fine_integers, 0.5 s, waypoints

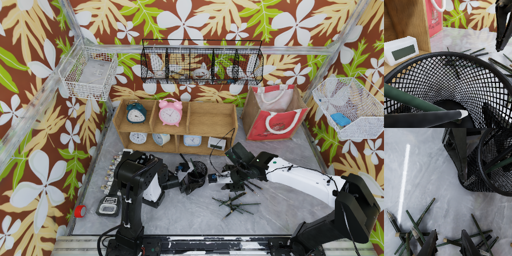R 217 -39 96, 8 42 -90, 98 14 15, 30. L 281 66 47, 34 -92 -19, -94 -35 1, 83. Camera -124 97 872, 64 -1 -77, 0 -100 1
21736,-3878,9581,-18470,-21914,-5631,3032,28102,6552,4651,16317,-11237,13313,8331

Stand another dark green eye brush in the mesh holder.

18498,-7988,5794,-15738,-27269,199,3042,28109,6557,4647,16328,-11232,13326,7755
